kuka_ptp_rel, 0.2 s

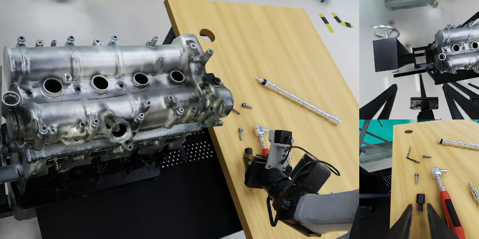R joints -37 87 14 35 -21 -17, 291 -362 26, 80 -13 -59, -17 -99 -1, 31. L joints 13 77 97 -85 8 12, 270 274 307, 44 -2 -90, 0 -100 2, 92. Camera 1 214 740, 44 -44 -78, -22 -90 38

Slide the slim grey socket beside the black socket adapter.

R: PTP_REL {A1 -0.29, A2 -7.52, A3 -0.12, A4 -7.93, A5 -0.21, A6 -0.11}
R: GRIP(32.0)
